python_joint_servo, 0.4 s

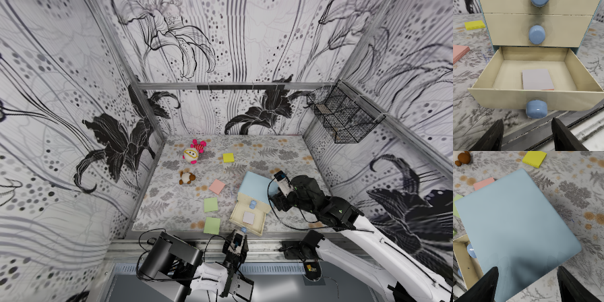R joints 38 46 48 -51 1 5, 192 -162 200, 54 39 -75, 54 -84 -4, 66. L joints -111 105 41 -18 -67 -84, 51 0 47, 85 -38 -36, -40 -91 1, 55. Camera -55 59 799, 64 0 -77, -1 -100 0
right.servo_j([0.662, 0.808, 0.840, -0.882, 0.021, 0.091])
right.gripper.move(0.066)
left.servo_j([-1.944, 1.834, 0.711, -0.320, -1.173, -1.466])
left.gripper.move(0.055)

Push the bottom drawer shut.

right.servo_j([0.396, 0.868, 0.800, -0.765, -0.343, -0.340])
right.gripper.move(0.067)
left.servo_j([-1.748, 1.907, 0.609, 0.399, -1.167, -0.869])
left.gripper.move(0.056)
